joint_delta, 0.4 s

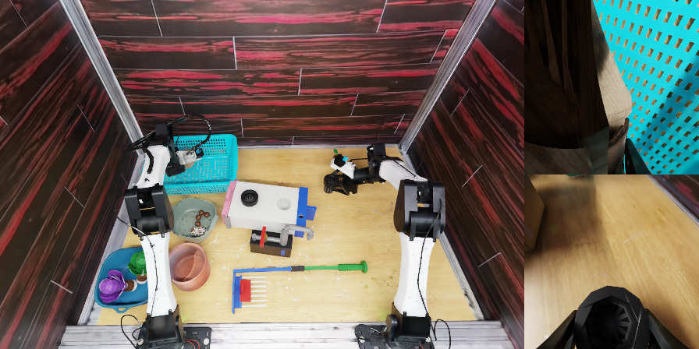R joints -5 135 104 -41 -53 -68, 512 -210 56, 25 77 -58, 95 -30 0, 57. L joints 8 146 137 -56 0 77, 588 390 63, 42 7 -90, -84 -34 -42, 26. Camera -117 52 882, 63 0 -78, -1 -100 -1

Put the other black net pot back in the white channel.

R508460546388497503459 L498534533483502497540
